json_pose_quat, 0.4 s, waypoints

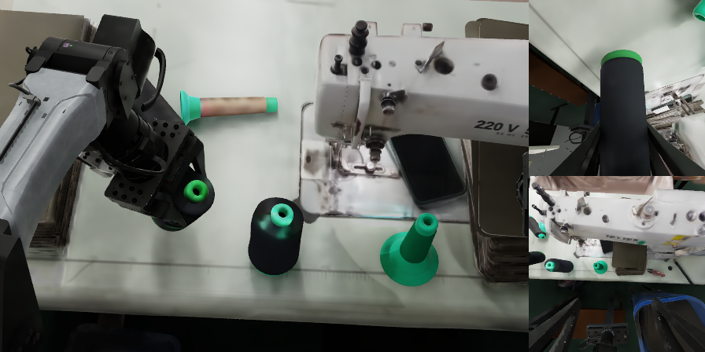R 273 -275 318, 50 -1 -86, 0 -100 1, 95. L 364 85 115, -7 -43 -90, 89 -43 13, 52. Camera -1 -4 849, 48 0 -88, 0 -100 0
{"right": {"position": [0.273, -0.275, 0.318], "rotation": [0.006, 0.965, 0.002, 0.261], "gripper": 0.095}, "left": {"position": [0.364, 0.085, 0.115], "rotation": [0.167, 0.833, 0.507, -0.145], "gripper": 0.052}}

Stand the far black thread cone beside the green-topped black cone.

{"left": {"position": [0.344, 0.065, 0.117], "rotation": [0.234, 0.748, 0.533, -0.320], "gripper": 0.039}}
